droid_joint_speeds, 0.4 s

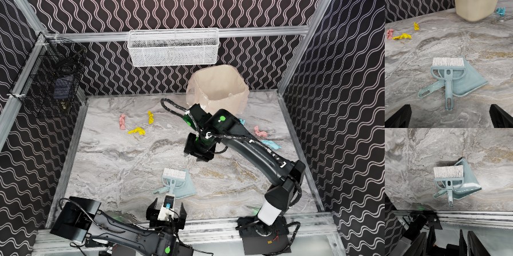R joints 46 97 105 -83 -14 64, 216 -27 249, 2 36 -93, -29 -89 -35, 45. L joints -108 88 52 -70 -60 -102, 78 68 138, 88 -13 -46, -20 -97 -11, 91. Camera -137 -6 974, 55 -3 -83, -6 -100 0

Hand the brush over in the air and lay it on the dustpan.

[0.00, 0.00, 0.00, 0.00, 0.00, 0.00, 0.50, 0.00, -0.02, -0.01, 0.02, -0.01, 0.01, 0.00]
